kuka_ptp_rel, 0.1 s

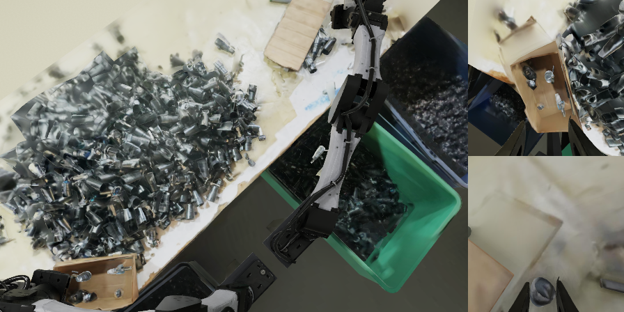R joints -59 158 141 -35 -20 -15, 389 -667 23, 60 -33 -73, -57 -81 -11, 24. L joints 40 109 111 -80 1 5, 304 385 200, 16 13 -98, 58 -82 -2, 42. Camera 135 20 993, 15 -14 -98, -69 -72 0

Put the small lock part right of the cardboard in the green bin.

R: PTP_REL {A1 -0.25, A2 -2.47, A3 -1.38, A4 -1.30, A5 -0.12, A6 -0.24}
R: GRIP(20.1)
L: GRIP(42.0)
